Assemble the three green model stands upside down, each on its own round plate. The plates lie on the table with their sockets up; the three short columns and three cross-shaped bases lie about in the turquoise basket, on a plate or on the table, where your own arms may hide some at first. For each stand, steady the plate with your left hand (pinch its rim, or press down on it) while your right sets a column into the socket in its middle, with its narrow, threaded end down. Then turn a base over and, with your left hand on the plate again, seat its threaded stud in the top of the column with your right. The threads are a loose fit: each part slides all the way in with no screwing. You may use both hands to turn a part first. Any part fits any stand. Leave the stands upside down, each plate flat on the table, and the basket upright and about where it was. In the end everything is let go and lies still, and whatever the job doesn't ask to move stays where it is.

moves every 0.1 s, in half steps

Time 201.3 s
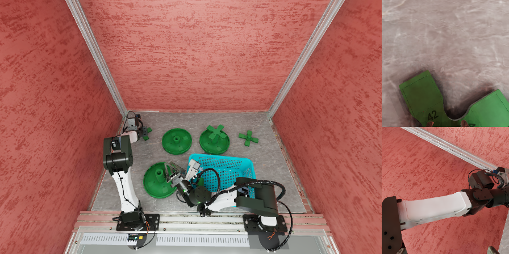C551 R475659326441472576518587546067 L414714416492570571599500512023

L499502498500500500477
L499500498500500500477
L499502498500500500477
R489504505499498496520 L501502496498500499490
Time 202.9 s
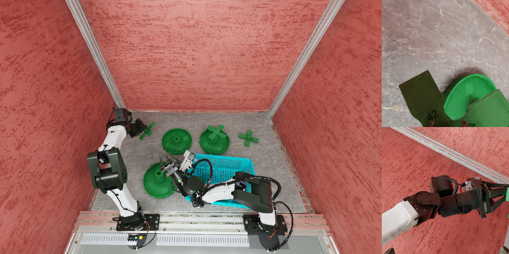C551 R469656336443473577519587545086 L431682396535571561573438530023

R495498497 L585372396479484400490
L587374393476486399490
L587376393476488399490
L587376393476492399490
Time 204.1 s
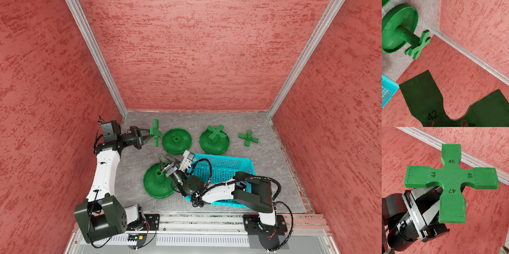C551 R468656336442473576518587545086 L454650364577528557489418556023

L511480480505506495490
L512482482505506495490
L510482483505506496490
L510484483505506496490
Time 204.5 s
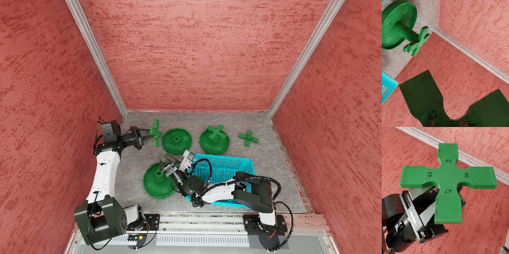C551 R468656336442473576518587545086 L455649362578527556489417555023

L505488488503504497490
L504496493
L501500498
hold
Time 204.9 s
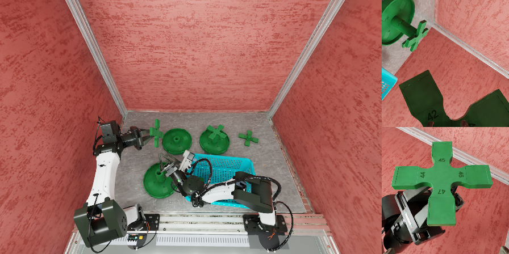C551 R468656336442473576518587545086 L456647361580525555489417554023

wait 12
R495502504501500498500
R489502505501498496500
R475494521
R460486534501496496500
R453484546
R450500553500496492500
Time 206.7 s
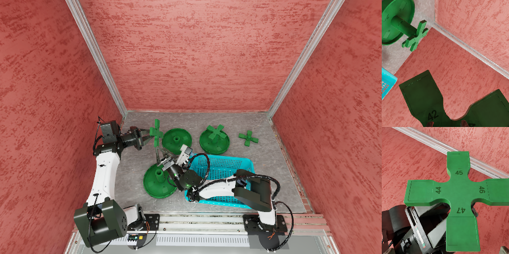C551 R465648341443469576515587547086 L456647361580525555488417554023

R451518547497496490500
R453524540495496489500
R460526530495496491472
R469522523496496493472
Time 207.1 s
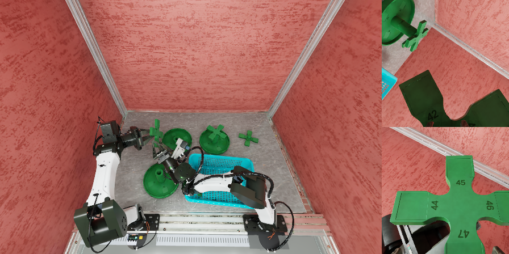C551 R461646346443469576516587547074 L456647361580525555488417554023

R478524517496496495485
R482522509498496494500
R485522506498496494500
R485524506498496494500
R485524506496496495500
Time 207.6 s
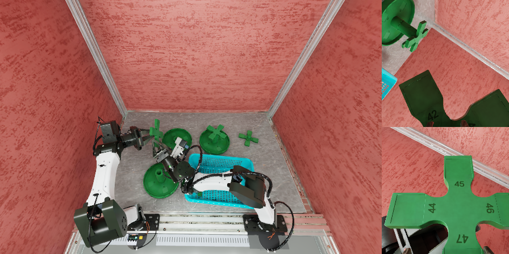C551 R459647347443470576517587547059 L456647361579525555488417554023

R485524506496496495500
R486522504
R492516502
R496508501
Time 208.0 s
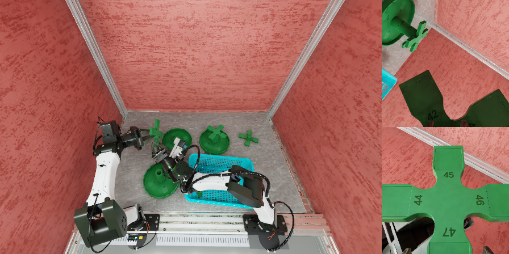C551 R458650348441472576518587546059 L456647361579525555488417554023

hold
hold
hold
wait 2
R502498499501500502460
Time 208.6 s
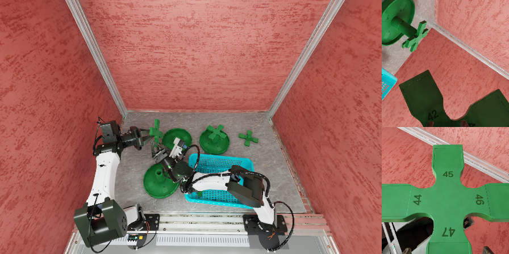C551 R458650348441473576518587546059 L456647361579525555488417554023

R502500499501500502460
R502498499501500502460
R501496498502500501469
R501496498502500501469
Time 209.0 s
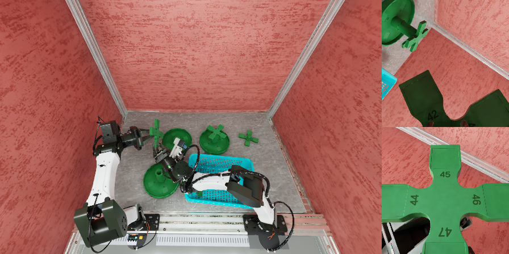C551 R458650348441473576518587545032 L456647361579525555488417554023

R501496498502500501469
R501496498 L500502500500500500527
R501496498 L501502502500500500527
R502496499 L501500502500500500523
L498502501
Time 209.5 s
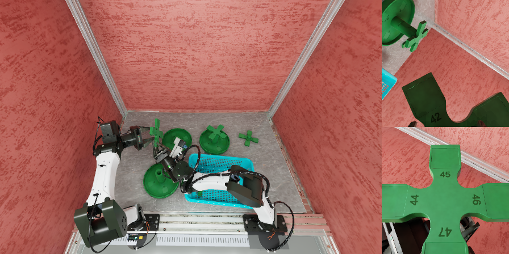C551 R458649348441471576517587546032 L456647361579525555488417554048

L498500501
hold
L498506486498504501500
L496512472496510499500
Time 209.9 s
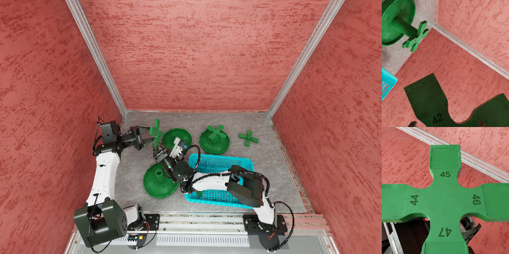C551 R458649348441471576517587546032 L456648361579525555489417554049

R498504501 L476504457496508501500
R498506499499500496490 L456490446498508501500
R490516492499496482490 L437484445495500504500
R481526484498490469490 L433490446487496506500
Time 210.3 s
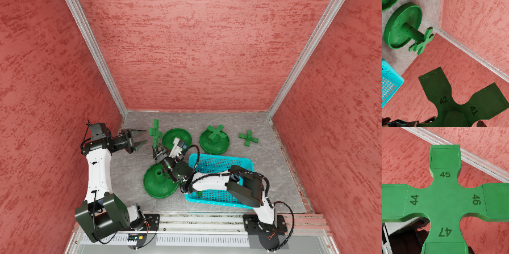C551 R457651348439474575520586547032 L445648356577530557490418556049

R484534463498480447490 L411516454487492522500
R490530442497470430490 L388532462492492538500
R508518429501466421490 L407564455506506550500
R517504425502462418490 L441586444518524557500
